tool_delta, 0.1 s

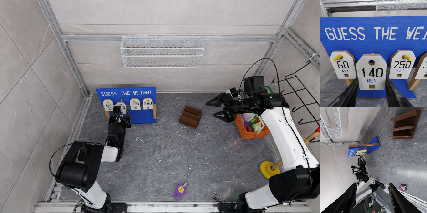R 232 577 469, -71 61 36, 53 79 -29, 64. L -199 710 559, -7 4 100, 100 1 6, 51. Camera 891, 1 77 64, 100 -1 0

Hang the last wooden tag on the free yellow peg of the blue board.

R500500500500500500501 L499500504500500500458
